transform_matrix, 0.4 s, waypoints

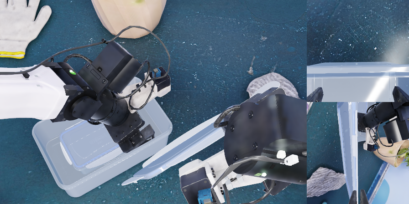R 93 -101 285, 54 35 -77, 62 45 64, 1. L 231 34 38, 24 -40 -88, -85 -52 0, 89. Camera -129 -3 731, 50 1 -86, 2 -100 0
right matrix: -0.575 0.617 0.538 0.093 0.818 0.453 0.354 -0.101 -0.025 0.643 -0.765 0.285; gripper: 0.001
left matrix: 0.459 -0.855 0.242 0.231 -0.754 -0.519 -0.403 0.034 0.470 0.002 -0.883 0.038; gripper: 0.089

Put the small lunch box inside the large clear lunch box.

right matrix: -0.564 0.628 0.537 0.093 0.826 0.444 0.348 -0.101 -0.020 0.640 -0.768 0.285; gripper: 0.000
left matrix: 0.457 -0.854 0.248 0.234 -0.753 -0.520 -0.404 0.035 0.474 -0.002 -0.881 0.034; gripper: 0.091
